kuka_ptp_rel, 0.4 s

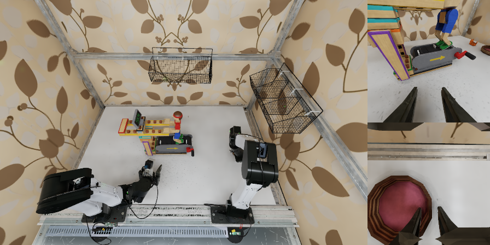R joints -7 101 54 -37 30 80, 292 -428 31, 2 -50 -86, -100 -1 -1, 32. L joints -72 86 11 51 -50 -19, 214 73 97, 91 -31 -28, -32 -95 -1, 48. Camera -112 -76 867, 63 1 -78, 1 -100 0

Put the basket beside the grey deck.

R: PTP_REL {A1 -0.31, A2 0.47, A3 -0.18, A4 0.82, A5 -0.05, A6 -0.39}
R: GRIP(28.7)
L: GRIP(47.6)
